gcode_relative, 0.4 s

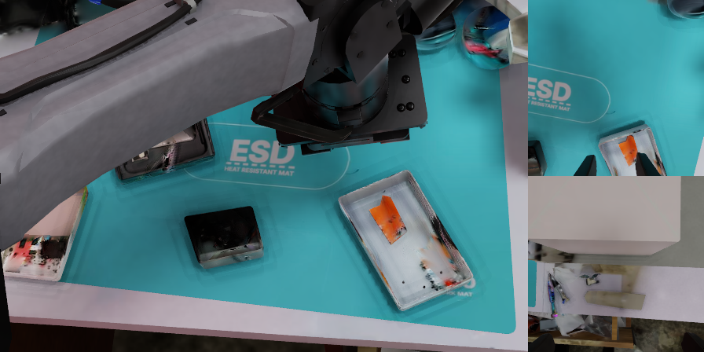R 276 -355 316, 46 2 -89, 0 -100 -2, 92. L 356 13 96, 27 -2 -96, 13 -99 5, 30. Camera -2 -6 703, 45 12 -88, 6 -99 -11

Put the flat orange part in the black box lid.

T2 G91 G1 X-13.8 Y-24.3 Z-5.9 A-4.3 B5.4 C12.3 S31.3
